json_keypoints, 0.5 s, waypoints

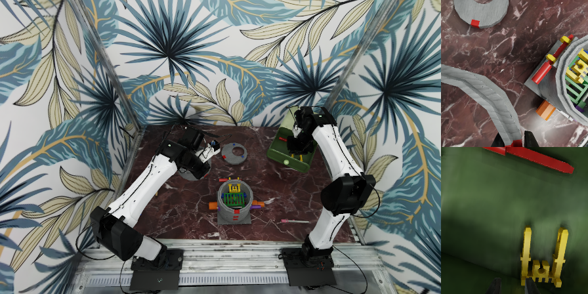R 391 -285 217, 18 -3 -98, -14 -99 0, 19. L 293 116 235, 27 -35 -90, -77 -64 2, 15. Camera -99 68 890, 61 -2 -79, -1 -100 2
{"right": {"points": [368.7, -281.4, 335.2, 393.3, -265.6, 217.2, 387.9, -304.0, 217.3]}, "left": {"points": [260.6, 158.4, 342.7, 279.4, 105.4, 235.3, 306.1, 127.5, 234.7]}}

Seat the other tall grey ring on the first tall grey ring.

{"right": {"points": [372.1, -284.7, 331.5, 400.5, -275.8, 213.6, 393.3, -313.7, 215.3]}, "left": {"points": [179.4, 66.9, 344.5, 167.7, 10.1, 239.0, 187.7, 11.0, 238.2]}}
